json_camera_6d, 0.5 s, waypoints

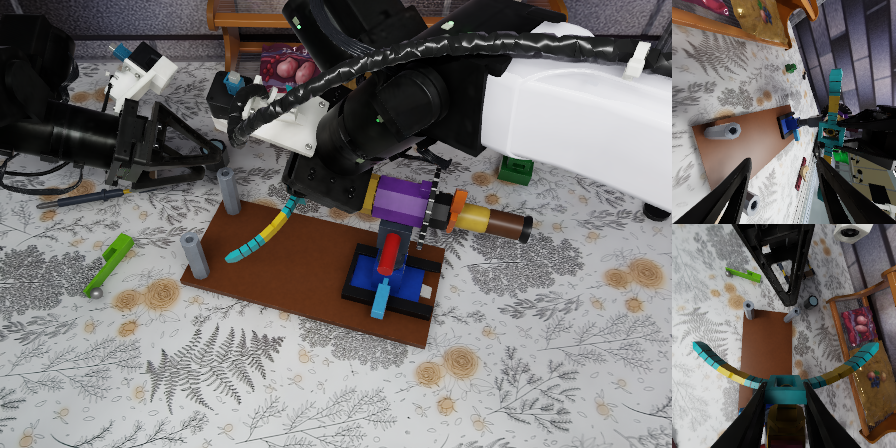R -32 -52 529, -44 18 88, 26 -91 31, 38. L -151 -68 591, 88 17 44, 46 -18 -87, 70. Camera 590, 1 -59 -81
{"right": {"position": [-0.032, -0.052, 0.529], "rotation": [-0.859, -0.370, -0.354, 0.263, -0.912, 0.315], "gripper": 0.038}, "left": {"position": [-0.151, -0.068, 0.591], "rotation": [0.072, -0.969, 0.237, 0.463, -0.178, -0.869], "gripper": 0.070}}

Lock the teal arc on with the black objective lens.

{"right": {"position": [-0.028, -0.051, 0.528], "rotation": [-0.863, -0.370, -0.345, 0.270, -0.913, 0.305], "gripper": 0.000}, "left": {"position": [-0.151, -0.068, 0.591], "rotation": [0.073, -0.968, 0.239, 0.459, -0.180, -0.870], "gripper": 0.070}}
